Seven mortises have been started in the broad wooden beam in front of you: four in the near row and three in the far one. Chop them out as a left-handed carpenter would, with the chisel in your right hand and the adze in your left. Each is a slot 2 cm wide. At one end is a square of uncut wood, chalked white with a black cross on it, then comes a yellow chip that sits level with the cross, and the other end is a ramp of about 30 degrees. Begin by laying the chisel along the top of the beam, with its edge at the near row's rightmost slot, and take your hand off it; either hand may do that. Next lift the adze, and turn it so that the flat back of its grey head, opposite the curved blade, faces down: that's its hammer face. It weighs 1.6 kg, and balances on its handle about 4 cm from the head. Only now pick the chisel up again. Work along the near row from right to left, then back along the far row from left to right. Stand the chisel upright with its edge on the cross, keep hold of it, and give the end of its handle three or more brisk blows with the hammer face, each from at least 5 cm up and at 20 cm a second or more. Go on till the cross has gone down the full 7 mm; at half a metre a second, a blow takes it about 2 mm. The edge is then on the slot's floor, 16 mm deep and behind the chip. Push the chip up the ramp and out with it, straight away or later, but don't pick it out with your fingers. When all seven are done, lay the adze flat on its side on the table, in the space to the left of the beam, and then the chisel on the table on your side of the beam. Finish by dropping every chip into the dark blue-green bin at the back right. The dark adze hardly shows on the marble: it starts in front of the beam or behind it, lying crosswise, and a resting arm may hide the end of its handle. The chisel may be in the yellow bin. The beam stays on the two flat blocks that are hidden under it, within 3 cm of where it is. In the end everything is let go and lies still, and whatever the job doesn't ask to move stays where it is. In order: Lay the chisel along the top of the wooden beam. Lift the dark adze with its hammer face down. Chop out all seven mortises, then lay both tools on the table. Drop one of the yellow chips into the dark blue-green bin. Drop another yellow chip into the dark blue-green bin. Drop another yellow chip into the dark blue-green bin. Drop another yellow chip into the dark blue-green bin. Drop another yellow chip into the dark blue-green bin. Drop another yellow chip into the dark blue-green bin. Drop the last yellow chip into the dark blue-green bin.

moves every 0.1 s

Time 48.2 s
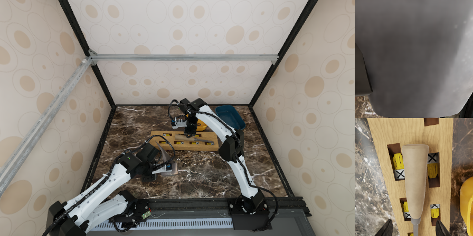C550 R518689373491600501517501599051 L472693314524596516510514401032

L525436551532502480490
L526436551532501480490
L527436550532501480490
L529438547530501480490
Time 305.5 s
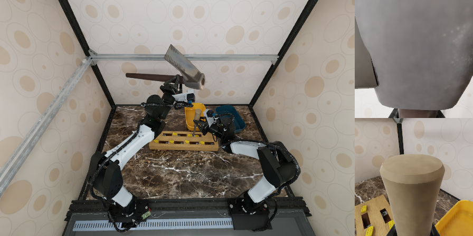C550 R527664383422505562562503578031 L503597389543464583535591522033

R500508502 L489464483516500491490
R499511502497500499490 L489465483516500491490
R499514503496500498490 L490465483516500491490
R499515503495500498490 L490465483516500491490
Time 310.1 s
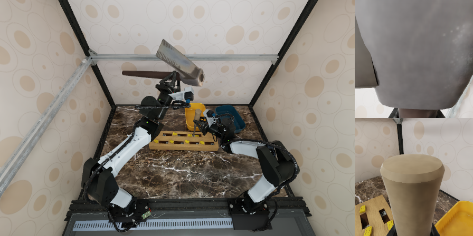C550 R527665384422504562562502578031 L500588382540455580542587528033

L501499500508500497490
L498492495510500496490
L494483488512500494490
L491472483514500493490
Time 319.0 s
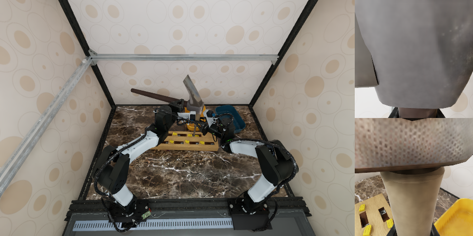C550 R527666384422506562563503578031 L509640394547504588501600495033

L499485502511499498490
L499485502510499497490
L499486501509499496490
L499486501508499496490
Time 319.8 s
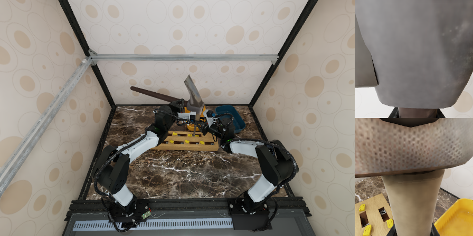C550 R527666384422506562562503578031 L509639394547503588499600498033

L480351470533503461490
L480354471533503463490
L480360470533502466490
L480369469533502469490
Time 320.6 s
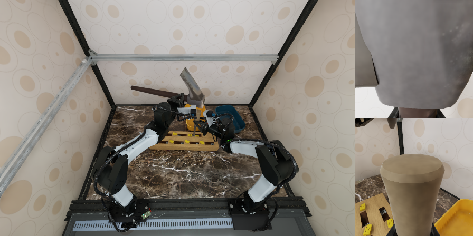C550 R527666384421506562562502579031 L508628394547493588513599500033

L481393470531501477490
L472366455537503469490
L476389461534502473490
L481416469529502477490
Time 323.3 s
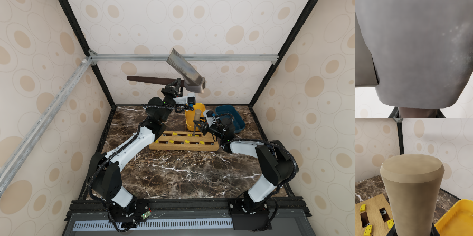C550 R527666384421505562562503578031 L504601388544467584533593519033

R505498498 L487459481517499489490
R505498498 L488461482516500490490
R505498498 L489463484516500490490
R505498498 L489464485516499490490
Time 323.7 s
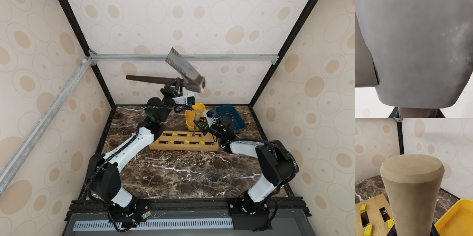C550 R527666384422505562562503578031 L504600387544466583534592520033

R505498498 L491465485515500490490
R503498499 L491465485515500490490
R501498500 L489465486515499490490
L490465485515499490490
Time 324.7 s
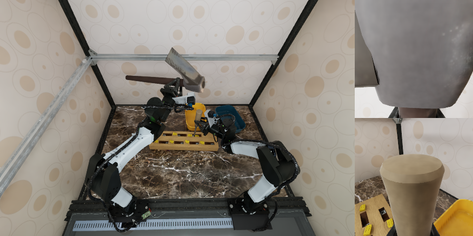C550 R528665384422504562563503578031 L504600387543466584534592520033

R511505499499503499490 L490465485516500490490
R512507499498503499490 L490465485516500490490
R512507499498503499490 L491465484516500490490
R511506500498503499490 L491465484516500490490
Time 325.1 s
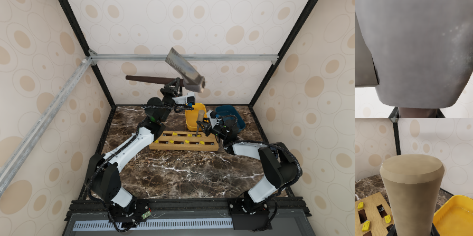C550 R532666383424505564565503576031 L504600387543466584534592520033

R511502499499503499490 L490465485516500490490
R512501498500503499490 L490465485516500490490
R512500498500503499490 L490464485516500490490
R512500498500503499490 L491464484516500490490
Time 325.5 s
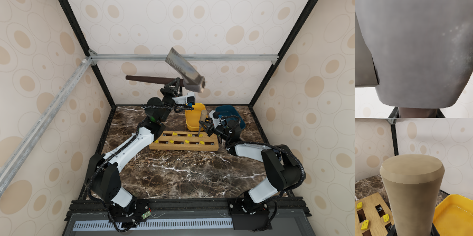C550 R535665382425504566566503575031 L504600387543466584534592520033

R511500499500503499490 L490464484516500490490
R511501498500503499490 L490464484516500490490
R511501498500503499490 L490464485516500490490
R511501498500503499490 L490464484516500490490
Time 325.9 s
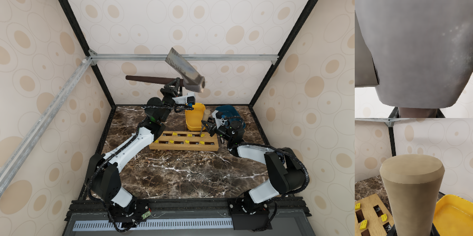C550 R539663382427502568568502573031 L504600387543466584534592520033

R512500499500504499490 L490464484516500490490
R512501499500504499490 L490464484516500490490
R512501499500504499490 L490464484516500490490
R512501499500504499490 L490463484516500490490
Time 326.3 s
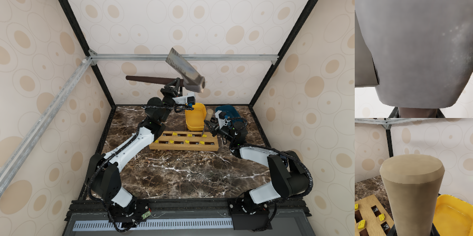C550 R542661381429501570570501571031 L504600387543467584533592520033

R510494497502503500490 L489462483516500490490
R507487494504502500490 L489462483516500490490
R505481492505501501490 L489461482517500490490
R503479491506501501490 L489461482517500490490
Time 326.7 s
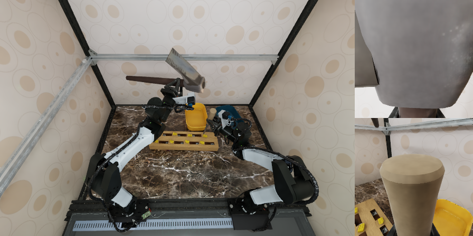C550 R544656379430497571571499570031 L504601388543467584533592519033

R502489495503501500490 L489461482517500490490
R501499499 L489461482516500490490
R500507502 L489461482516500490490
R500509503 L489461482516500490490
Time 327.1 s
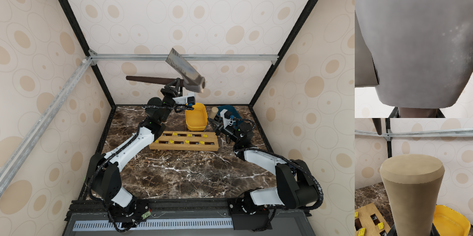C550 R545651377430493571571496570031 L504601388543467584533592519033

R500509502 L489461482517500490490
R500509502 L489461482516500490490
R500508502 L489461482516500490490
R500508503 L489461482516500490490
R500507503 L489462483516500490490
R500507502 L489462483516500490490
R500507502 L489463483516500490490
R500506502 L489464483516500490490
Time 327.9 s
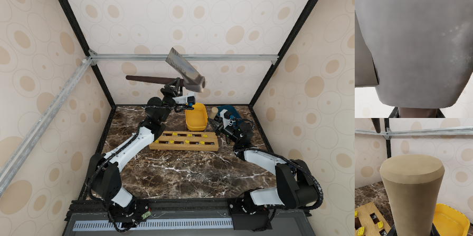C550 R545652377430494572572497569031 L504600387543466584533592520033

R500505502 L489464483516500490490
R500503501 L489464483516500490490
L490464483516500490490
L490464483516500490490
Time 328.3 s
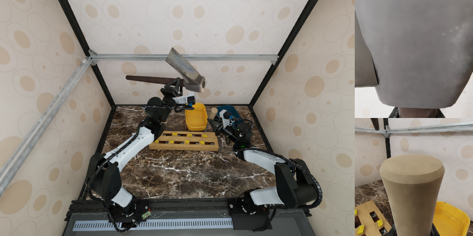C550 R545653378431495572572497569031 L504600387543466584533592520033

L490464483516500490490
L489464483516500490490
L489464483516500490490
L489464483516500490490
R495499493497498493490 L481476485509497488490
R491499487494497486490 L473489488502493486490
R488498482491496481490 L465501490495490485490
R484491479492494479490 L459513491489488484490
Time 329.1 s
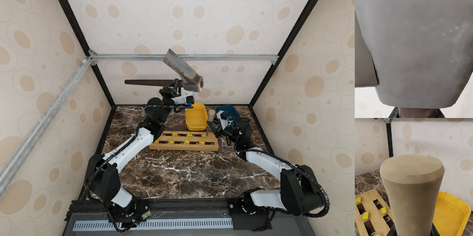C550 R543655375429509570570494571031 L501603388538472588535592514033

R484495479490493477490 L457519492487487484490
R486507478487494476490 L458521494486486484490
R488518476485494475490 L460521495487486484490
R489523474485493474490 L460522496487486484490
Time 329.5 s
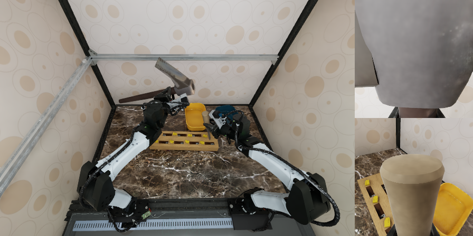C550 R538656370430532564563486576031 L492616388525493597540592497033

R490523473486493475490 L460522497488486484490
R491522474487492475490 L460521497489486484490
R490527476487492476490 L461521498489485484490
R490533477486491475490 L462521498490485485490
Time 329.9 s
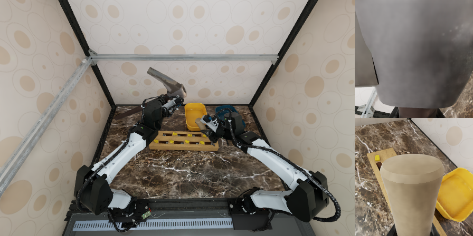C550 R534663363436555553553482583031 L483629388513515598547586481033

R490537477486491475490 L463521499490484485490
R491537477486491476490 L463520501490484486490
R491536477487491477490 L463519502490483486490
R492535477488491478490 L464516504491482487490
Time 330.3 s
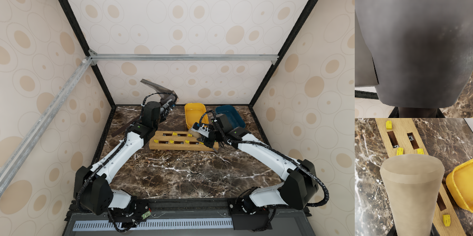C550 R530676357448576538540482590031 L473644387503538592555576467033

R492535477488490479490 L465513506492481487490
R493535478488490479490 L468511510492481488490
R493535478488490479490 L470514514492481489490
R493535477488490479490 L471522516490481491490
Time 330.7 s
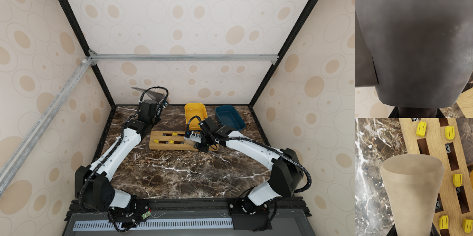C550 R526688352462589525527485595031 L465651386495554584567564463033

R494535476488490479490 L471532515487482492490
R495536475487491478490 L470540512484482494490
R496536475487491477490 L469544510482482495490
R497536474487491477490 L468545509482482496490
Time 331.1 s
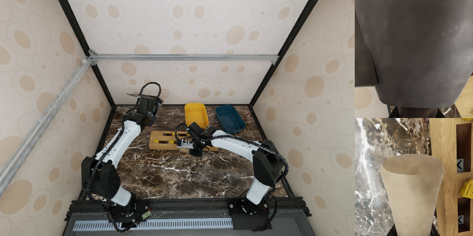C550 R522699348476596514517490598031 L459660387491568573577551461033

R499536473486490476490 L467544508482482497490
R501535472486491476490 L467545507482483498490
R506523477489493481490 L467546505481483498490
R511510481491496487490 L466550502480484498490
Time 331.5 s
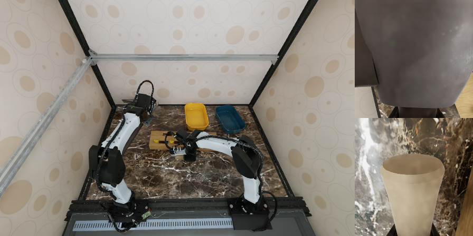C550 R517712343493600504506496600031 L452671390489581557585537463033

R515499484493498491490 L467553499479485499490
R513495488494499493490 L467557495477485499490
R512496488494499494490 L468559491476486499490
R512496488494499494490 L469561488475487499490
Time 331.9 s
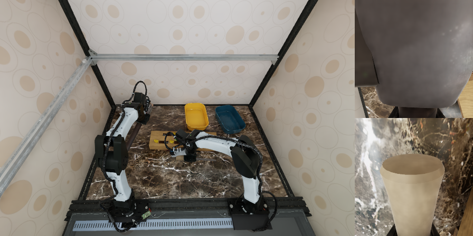C550 R518712342496600503505497600031 L445682394491590543592525469033

R512498488495499494490 L476548484479490501490
R511499489495500495490 L478546480479492501490
R509500491496500496490 L481544477479493501490
R506500493497500497490 L481544477479493501490
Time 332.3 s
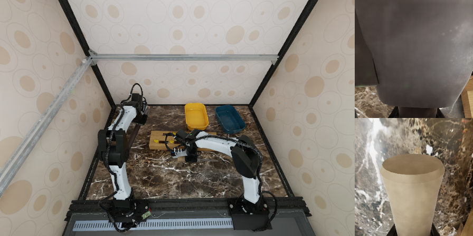C550 R520711341500600500505500600031 L440690396493594534595516474033

R503499497 L485540475480494502490
L484541471479495502490
L485539468478495502490
L486538468479495502490
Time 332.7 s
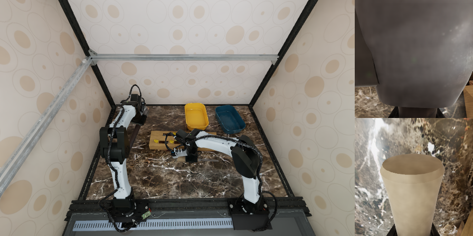C550 R520711340501600499505501600031 L439695397496595529596512476033

L487537468479495503490
L488536466479496503490
L488535465479496503490
L488535464478496503490
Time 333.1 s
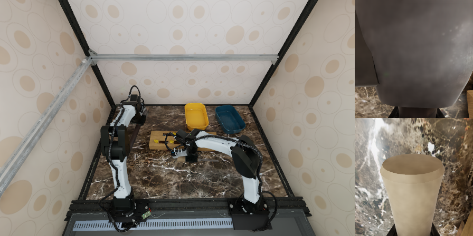C550 R520711340501600499505501600031 L438699399497596527597509478033

L487536463478496503490
L488533462478497503490
L489531461479497503490
L491528460479497504490
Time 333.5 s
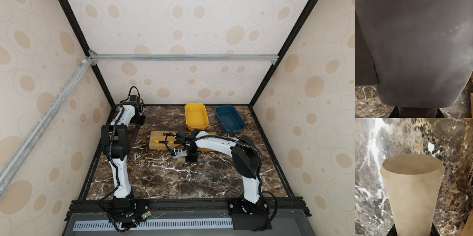C550 R520711340501600499505501600031 L437701399498597525597508478033

L492526461480498504490
L492526461480498504490
L492528460480498504490
L492527461480498504490
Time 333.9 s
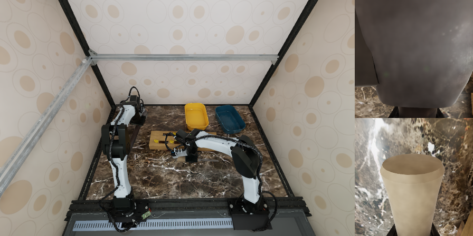C550 R520711340501600499505501600031 L437702399498597524597507478033

L492523463482498504490
L493518466484498504490
L495512470487499503490
L497508476490499502490
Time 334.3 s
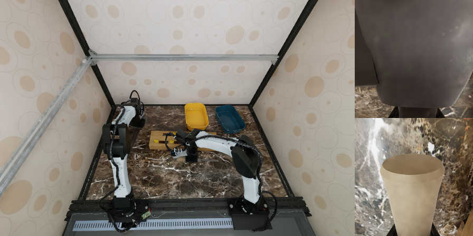C550 R520711340501600499505501600031 L435706393495599514597508479033

L499505482492500501490
L500502487495500500490
L500500492497500500490
L500499495
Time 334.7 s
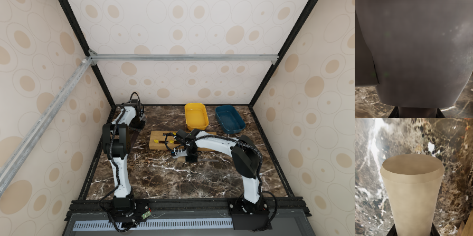C550 R520711340501600499505501600031 L435707390494599509597508479033

L500498497
L500498498
L500498498
L500498499
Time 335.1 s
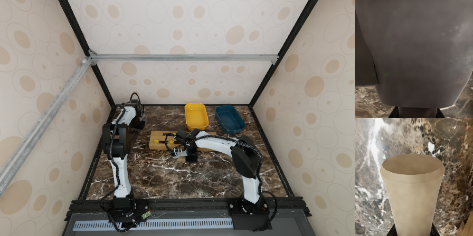C550 R520711340501600499505501600031 L435707390494600508597507479033

L500498499
L500498500
L500505499
L500512499
L500518499
L500519502
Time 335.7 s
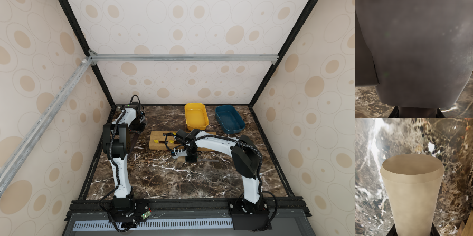C550 R520711340501600499505501600031 L435711387494600506597507479033

L500516506
L500514508503500500490
L500514509
L500516507
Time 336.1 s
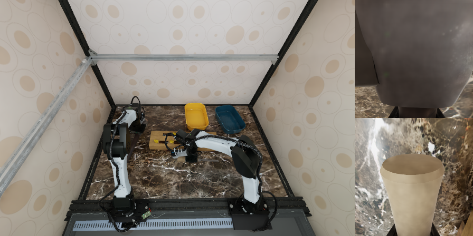C550 R520711340501600499505501600031 L435714388494600507597507479033

L500515505
L500514503
L500512503
L500512503
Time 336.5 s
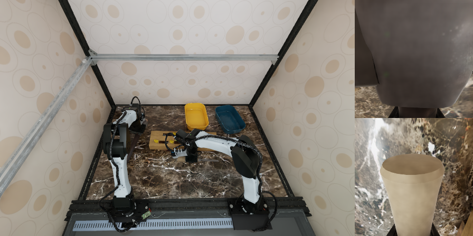C550 R520711340501600499505501600031 L435714388494599508597508479033

L500511503500500500524
L500511503500500500524
L500511503499500499521
L505516494495500496500
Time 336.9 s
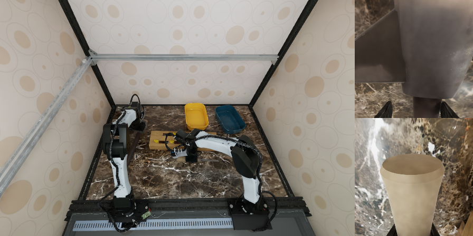C550 R520711340501600499505501600031 L433712393490598515597513480055

L507521487492501496500
L507521486492501496500
L507509485492501496500
L508496483492501497500
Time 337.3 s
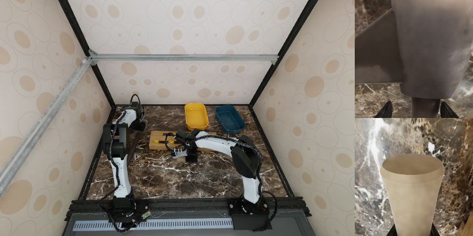C550 R520711340501600499505501600031 L434712392492599514597511480055

L508477483493500497500
L508459486495500498500
L509442489
L510433486
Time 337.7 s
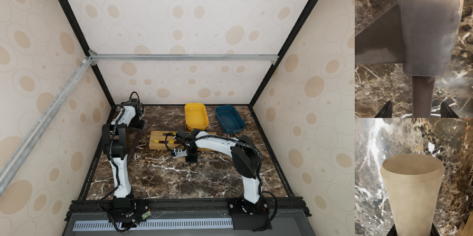C550 R520711340501600499505501600031 L434706390493599509597509480055

L509447485
L508467485
L508486485497501499500
L507494488497501499500
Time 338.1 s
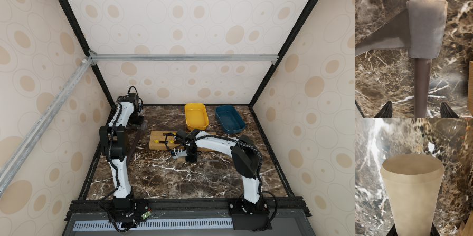C550 R520711340501600499505501600031 L434694388493599510598509480055

L507494492
L507494493
L506494494
L504494496
